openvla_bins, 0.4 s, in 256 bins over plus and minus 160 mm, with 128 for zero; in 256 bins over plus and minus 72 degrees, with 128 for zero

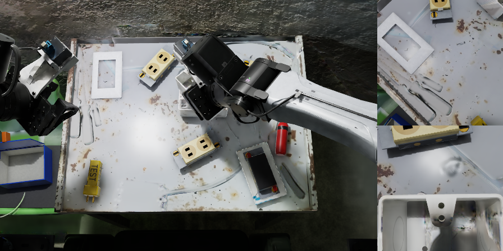R 30 -72 833, -28 -8 96, 76 -62 17, 61. L -224 -47 715, 42 -8 90, 68 69 -25, 58. Camera 1504, -3 -31 -95

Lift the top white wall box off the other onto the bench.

102 159 115 127 118 97 155 128 128 128 128 128 128 158
